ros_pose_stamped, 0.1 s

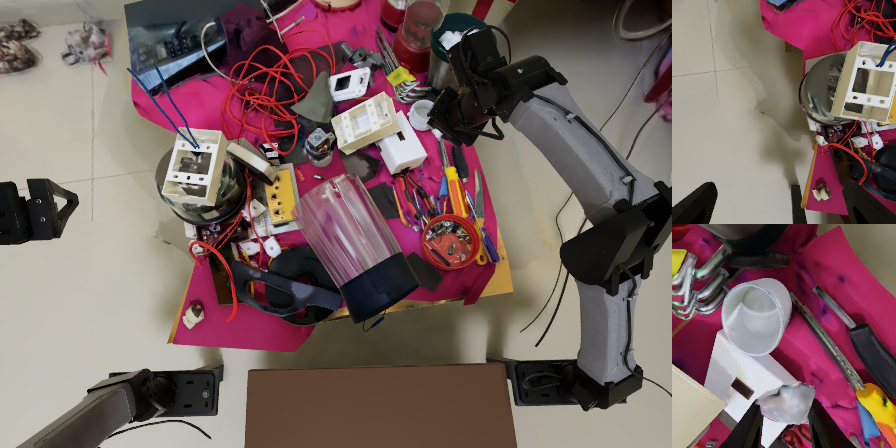R 507 -169 96, 31 12 -94, -53 -80 -28, 34. L 276 443 314, 50 3 -87, 2 -100 -2, 92. Camera 113 63 730, 29 -2 -96, -3 -100 1
right_pose: {position: {x: 0.5068, y: -0.1692, z: 0.0956}, orientation: {x: -0.939, y: 0.297, z: -0.133, w: 0.108}}
right_gripper: {position: 0.0339}
left_pose: {position: {x: 0.2760, y: 0.4426, z: 0.3144}, orientation: {x: -0.966, y: -0.008, z: -0.259, w: 0.013}}
left_gripper: {position: 0.0920}

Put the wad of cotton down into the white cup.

right_pose: {position: {x: 0.5322, y: -0.1730, z: 0.1342}, orientation: {x: -0.963, y: 0.085, z: -0.238, w: 0.090}}
right_gripper: {position: 0.0333}
left_pose: {position: {x: 0.2760, y: 0.4424, z: 0.3146}, orientation: {x: -0.966, y: -0.008, z: -0.260, w: 0.013}}
